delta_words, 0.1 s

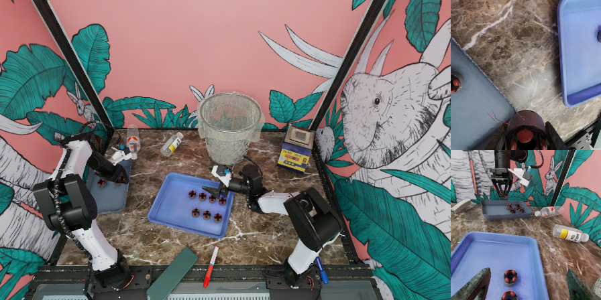R -40 731 447, -94 15 31, 29 -14 95, 80. L -392 767 452, 33 94 3, 88 -30 -38, 35. Camera 900, 3 77 63, 100 -4 0

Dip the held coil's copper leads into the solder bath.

R right 0 tipaway 0 open 1 L right 45 up 24 near 1 tipaway 1 ccw 3 tipright 6 close 13
